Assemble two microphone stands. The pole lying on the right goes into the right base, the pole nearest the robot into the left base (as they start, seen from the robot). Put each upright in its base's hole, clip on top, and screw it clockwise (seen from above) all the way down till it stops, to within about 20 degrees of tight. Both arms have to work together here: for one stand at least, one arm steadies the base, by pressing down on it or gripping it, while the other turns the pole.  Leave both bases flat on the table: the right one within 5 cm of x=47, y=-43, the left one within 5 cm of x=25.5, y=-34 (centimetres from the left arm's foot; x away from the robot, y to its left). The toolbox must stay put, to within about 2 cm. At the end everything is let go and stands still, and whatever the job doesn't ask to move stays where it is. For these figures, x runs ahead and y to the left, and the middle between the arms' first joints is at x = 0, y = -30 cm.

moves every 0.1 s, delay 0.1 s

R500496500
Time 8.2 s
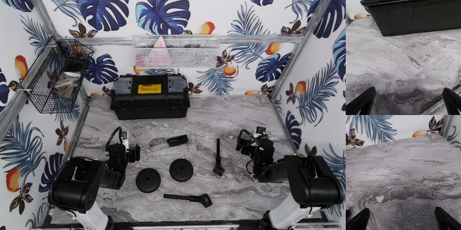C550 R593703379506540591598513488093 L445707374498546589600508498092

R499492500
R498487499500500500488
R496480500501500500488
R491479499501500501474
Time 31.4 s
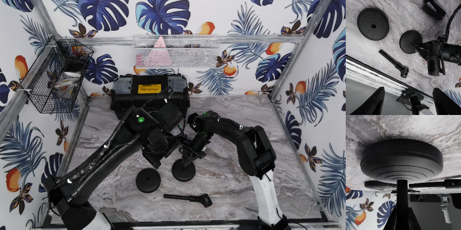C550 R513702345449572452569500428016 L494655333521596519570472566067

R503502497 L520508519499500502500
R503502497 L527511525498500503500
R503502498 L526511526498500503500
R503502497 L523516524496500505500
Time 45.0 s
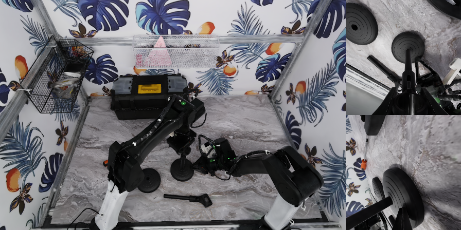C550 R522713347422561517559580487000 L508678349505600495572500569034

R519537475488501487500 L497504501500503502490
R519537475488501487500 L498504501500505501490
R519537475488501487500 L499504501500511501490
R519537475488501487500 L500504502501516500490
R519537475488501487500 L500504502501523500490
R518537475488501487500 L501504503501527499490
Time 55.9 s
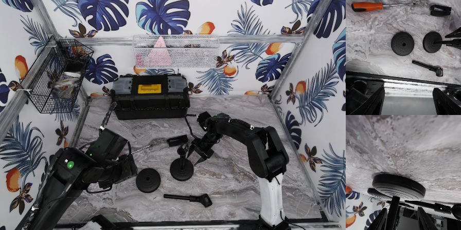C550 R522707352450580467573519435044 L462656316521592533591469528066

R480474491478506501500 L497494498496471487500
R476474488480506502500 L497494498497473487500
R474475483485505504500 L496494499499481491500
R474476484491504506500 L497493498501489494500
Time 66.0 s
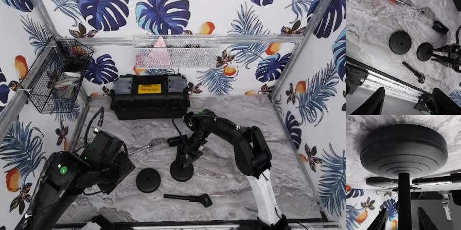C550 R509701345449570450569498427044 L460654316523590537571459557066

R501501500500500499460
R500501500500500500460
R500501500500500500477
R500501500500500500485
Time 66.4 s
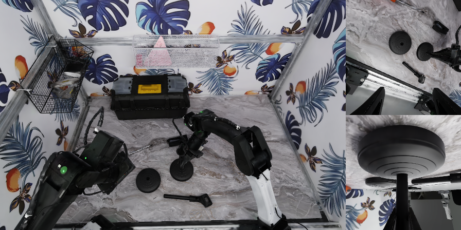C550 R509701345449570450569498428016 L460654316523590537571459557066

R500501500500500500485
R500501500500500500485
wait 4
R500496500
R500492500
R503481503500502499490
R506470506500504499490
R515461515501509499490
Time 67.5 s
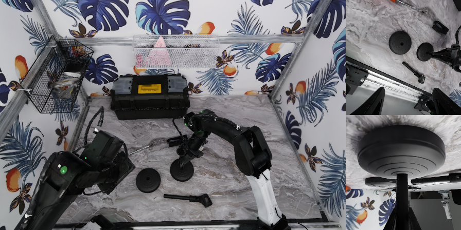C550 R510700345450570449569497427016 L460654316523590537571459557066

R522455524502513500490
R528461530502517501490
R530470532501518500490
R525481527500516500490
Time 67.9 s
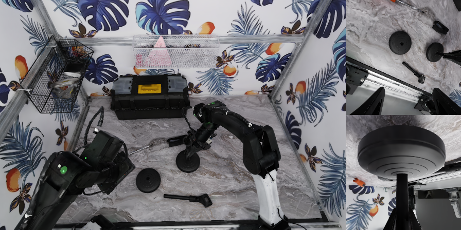C550 R517691353444571458558498419016 L460654316523590537571459557066

R522488528499515500490
R521490531500515501490
R519491532501515501490
R519492538502516502490
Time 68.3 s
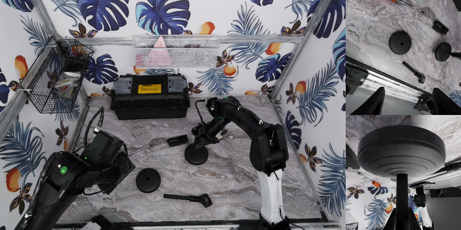C550 R527689361439572466544495410016 L460654316523590537571459557066

R517494542502516502490
R514495541503515502490
R513499544502516502490
R513506545500516502490
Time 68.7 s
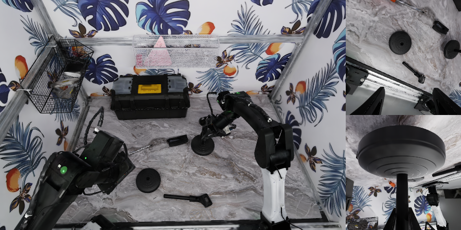C550 R534686371434572479529498404016 L460654316523590537571459557066

R511508545499516502490
R511512548499515503490
R509513546500514503490
R506512539500511503490
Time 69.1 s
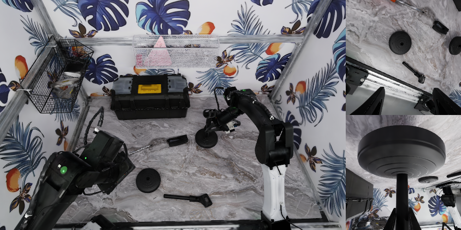C550 R539689383432572488514497401016 L460654316523590537571459557066

R502515531501508503490
R500516525501506503490
R498515522501505503490
R497516518501503503490
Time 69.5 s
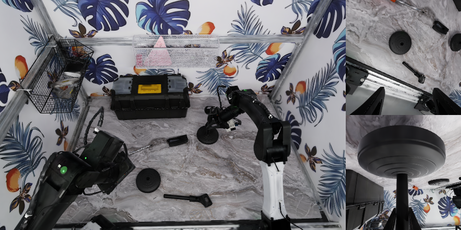C550 R542693390431572493506496400016 L460654316523590537571459557066

R497516515502502503490
R496515512502501503490
R496514510502501503490
R496515508501501503490
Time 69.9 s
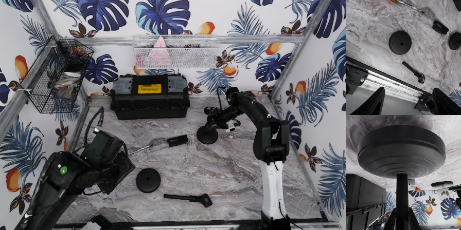C550 R542696392431572495504497400016 L460654316523590537571459557066

R496515508
R496514508
R496512508
R496511508
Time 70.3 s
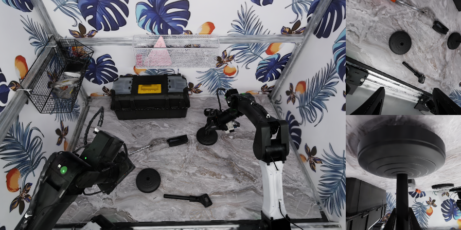C550 R542699392431572495504497400016 L460654316523590537571459557066

R496510507
R496508507
R496508506
R496508506
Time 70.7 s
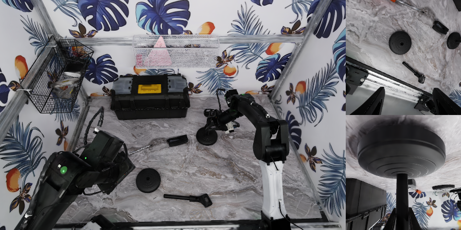C550 R542700392431572496504498400016 L460654316523590537571459557066

R496508506
R496508506
R496507506
R496507506
R496506505
R497505505
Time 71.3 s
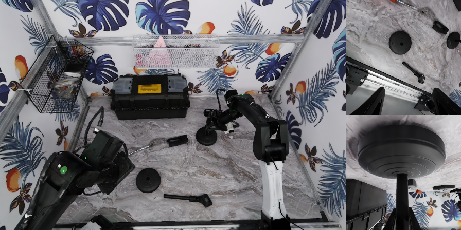C550 R542700392431572496504498400016 L460654316523590537571459557066

R497505505
R497505504
R497505504
R497505504
R497505504
R497505504
R497505504
R498504503
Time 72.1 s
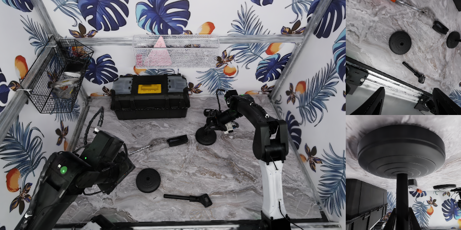C550 R541701393429571496504498400016 L460654316523590537571459557066

R500504502
R500504502
R500504501
R500504501
R501504501
R501504501
R501504501
R500504501
R501504501
R501504501
R501504501
R500504501
R501504501499500498514
R501504501499500498509
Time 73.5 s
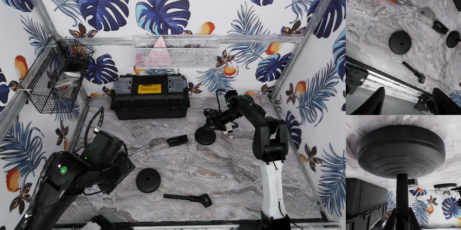C550 R541701393428570496504498400016 L460654316523590537571459557066

R506502501499500498525
R512499500500500498515
R526494500500500498514
R538491499500500498506
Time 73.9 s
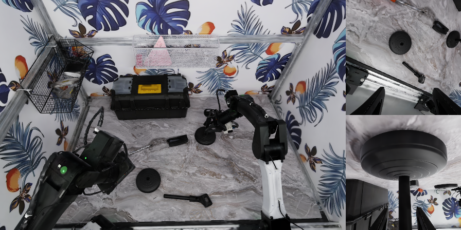C550 R542701394428570496503498400042 L460654316523590537571459557066

R543489491502497498500
R541489482503494498500
R527490467506488497500
R515487458509483496500
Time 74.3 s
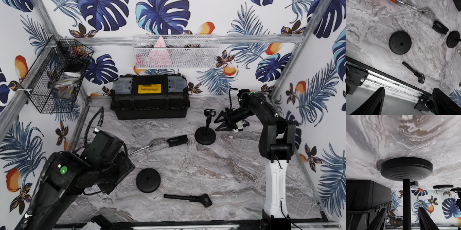C550 R556700394429570498502499400046 L460654316523590537571459557066

R505481456514479495500
R502477461519477494500
R500480466521476493500
R500485468521476493500
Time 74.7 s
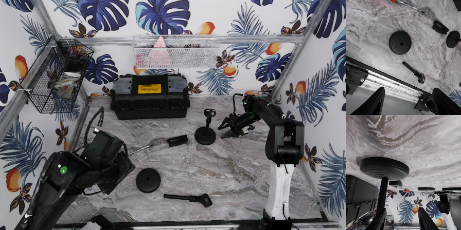C550 R559698383430571493518508402046 L460654316523590537571459557066

R497489471521475493500
R495490472521475493500
R493489473522475493500
R492488473522474493500
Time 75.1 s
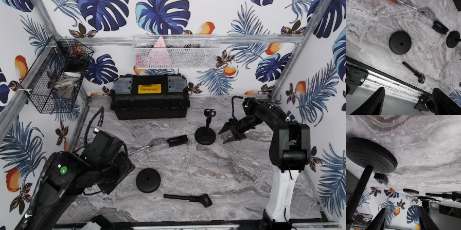C550 R558696375433574491537523410046 L460654316523590537571459557066

R491488474522474493500
R491488475522474494500
R491490475522475494500
R492490475522475494500
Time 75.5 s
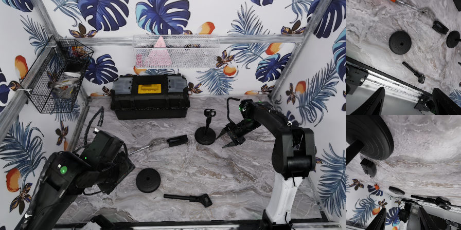C550 R555694367437577489557536426046 L460654316523590537571459557066

R492490475522475494500
R491489476522474495500
R491490476521474495500
R492491476521474495500
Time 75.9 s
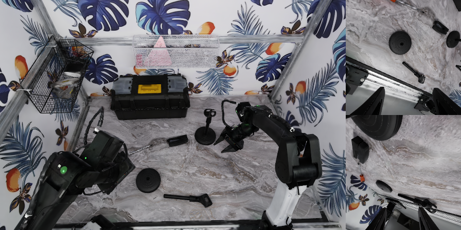C550 R551692360441580489571546447046 L460654316523590537571459557066

R492492475521475495500
R492492475521475496500
R491493477521475496500
R491494479521475496500
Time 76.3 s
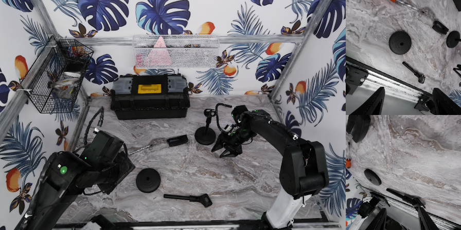C550 R548691352444582489581551472046 L460654316523590537571459557066

R490497479521475496500
R489498479521475496500
R488499480522476497500
R488499482522476497500
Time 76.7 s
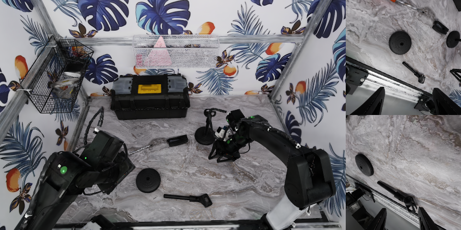C550 R544691345447584489585553499046 L460654316523590537571459557066

R488499483522476498500
R488498484522476498500
R488499484522476498500
R487498483522476498500
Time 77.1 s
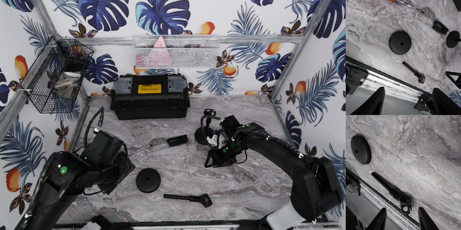C550 R539691338449586490581552527046 L460654316523590537571459557066

R487498484522476498500
R487499484522476498500
R488500485522476499500
R488501485522476499500
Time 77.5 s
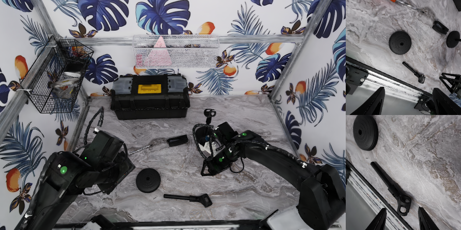C550 R534692331451587492572546552046 L460654316523590537571459557066

R487501486522477500500
R486502487523477500500
R486504488523477500500
R486505490523477501500
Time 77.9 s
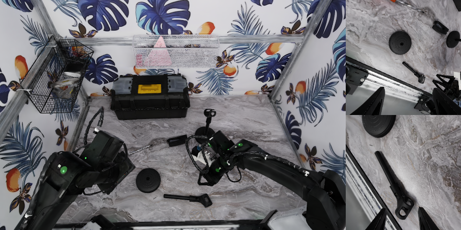C550 R529694325452588493557537574046 L460654316523590537571459557066

R486506491523477501500
R485505491523477502500
R489501496519484502500
R489499498518485502500
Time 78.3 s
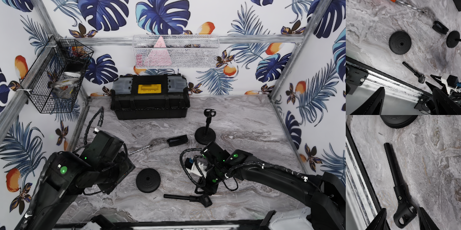C550 R525698319453588495538525589046 L460654316523590537571459557066

R490499499517487502500
R489500496517486502500
R493499498514490502500
R494497501513491502500
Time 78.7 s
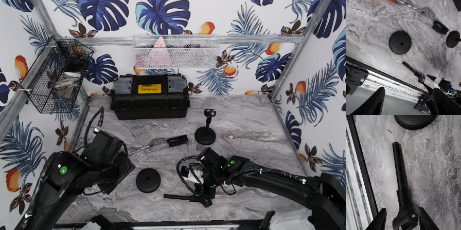C550 R522700316453588497525516595046 L460654316523590537571459557066

R494496502512492503500
R493497499512491502500
R493499497512491502500
R495497499511493502500
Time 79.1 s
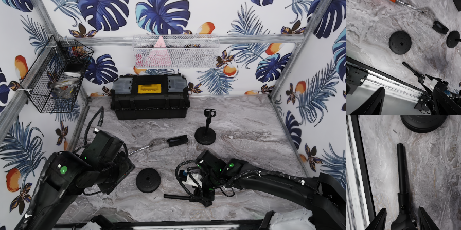C550 R520700315453588499518511598046 L460654316523590537571459557066

R495497501510494502500
R496496502510495502500
R496495502509496502500
R497496502508497502500
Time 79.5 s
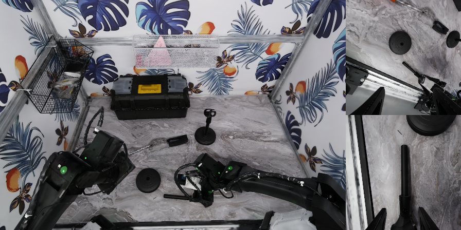C550 R519701314452588499512507599046 L460654316523590537571459557066

R498495503507498502500
R499495503507498502500
R499495502506498502500
R499495502506498502500
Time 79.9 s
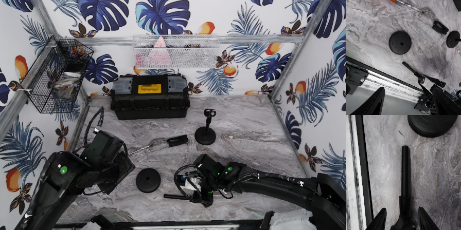C550 R519701314452588500511506599046 L460654316523590537571459557066

R499495502506499502500
R499495502506499502500
R499495502506499502500
R499494502506499502500
R499494502506499502500
R499494502506499502500
R499494502506499502500
R499494502506499502500
R499494502505499501500
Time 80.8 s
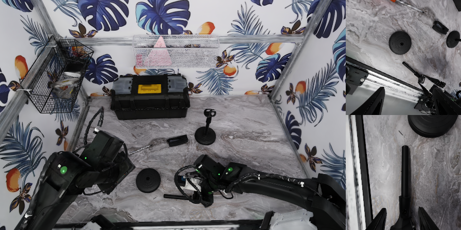C550 R519701314452587501511504599046 L460654316523590537571459557066

R499497503503499501500
R500500502
hold
hold
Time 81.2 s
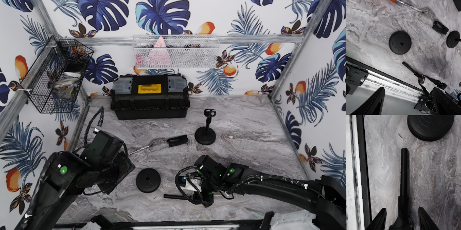C550 R519700314450587503509502600046 L460654316523590537571459557066

hold
R497502502500501501500
R493504502500501502500
R483510504501501506500
R474516504501501509500
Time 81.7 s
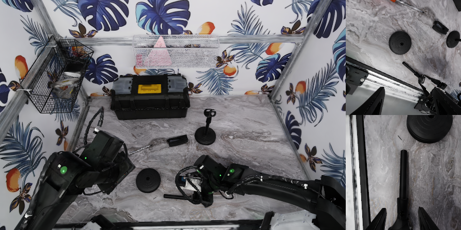C550 R518700314449586504509500600046 L460654316523590537571459557066

R468522504500501510495
R465519505500501512495
R465513507500501513500
R473504505500501511500
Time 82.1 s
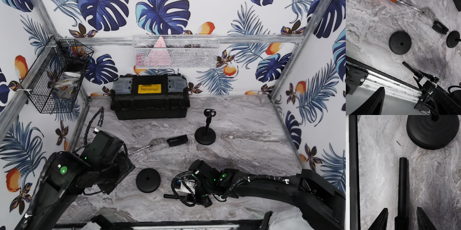C550 R511708315444583505510500600042 L460654316523590537571459557066

R476503503500501509500
R480504501499500508500
R482509500498500506500
R486511499498500505500
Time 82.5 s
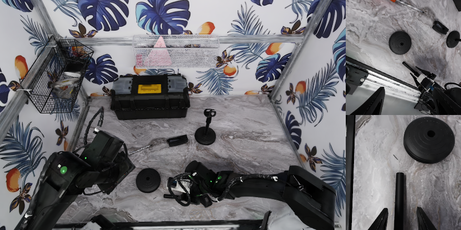C550 R505709317438578507510499599042 L460654316523590537571459557066

R489508498498500504500
R490507498498500503500
R491507498498500503500
R491510498497500502500
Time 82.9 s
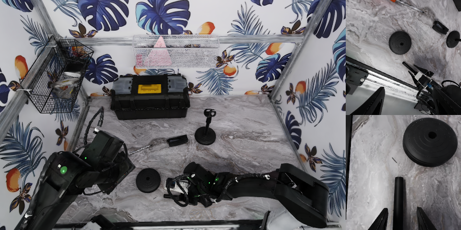C550 R503711317436576508511499599042 L460654316523590537571459557066

R493510497497499501500
R494509496497499501500
R495505496
R495503496
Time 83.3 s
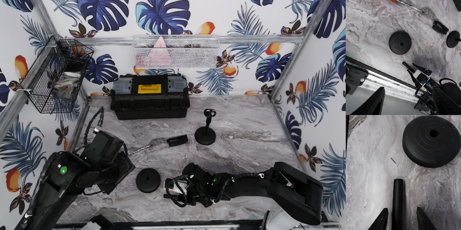C550 R502713318435576508511499599042 L460654316523590537571459557066

R496504496
R497504496
R497505495
R497505495
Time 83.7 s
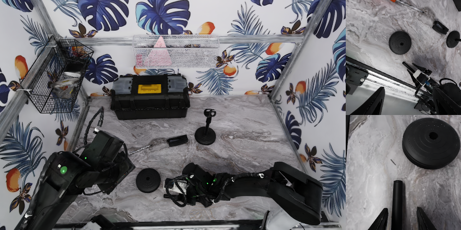C550 R502713318435575508511499599042 L460654316523590537571459557066

R497505495
R498505495
R498505496
R498504496
R498503497
R498502497
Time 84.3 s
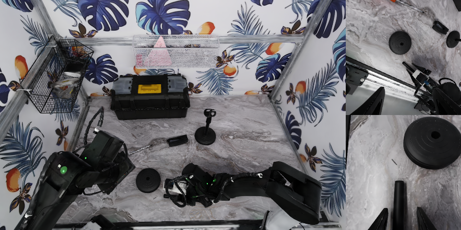C550 R501714317435575507510500599042 L460654316523590537571459557066

R498503497
R498503497
R498503497
R499503497
R499502497
R499502498
R499502498
R499502498
R499502499
R499502498
R499502499
R499501499
R499501499
R499501499499500500460
R499501499499500500460
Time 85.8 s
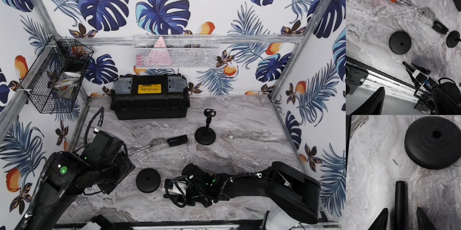C550 R501714317434575506510500599031 L460654316523590537571459557066

R499501499499500500481
R499501499499500500487
R499501499499500500487
R499501499499500500487
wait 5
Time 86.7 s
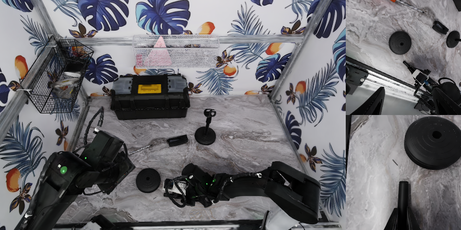C550 R501714317434575506510501599014 L460654316523590537571459557066

R500496499
R500490499
R499481499497502499490
R499472501496503499490
R498465503492507500490
R497461505490510501490
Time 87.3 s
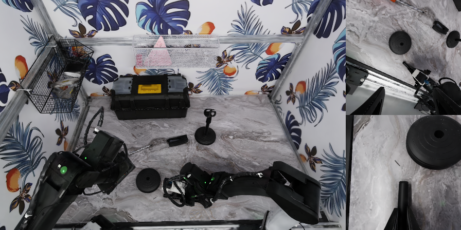C550 R500712316436577503512505599014 L460654316523590537571459557066

R497465506486514500490
R498472506483516499490
R500476505481517498490
R500478505480517498490
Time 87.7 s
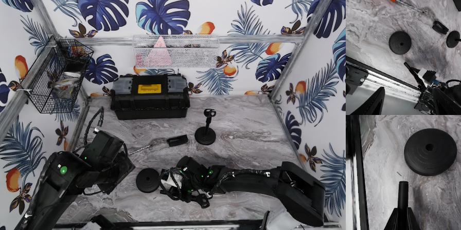C550 R497704316436577500522518596014 L460654316523590537571459557066

R501481507479518497490
R501483508479519496490
R501485507479519496490
R501484506479519495490
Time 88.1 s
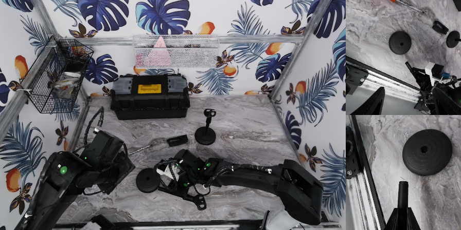C550 R495699317438578495538536585014 L460654316523590537571459557066

R501483506479519495490
R500483507479519495490
R501484507479519495490
R501485507479519495490
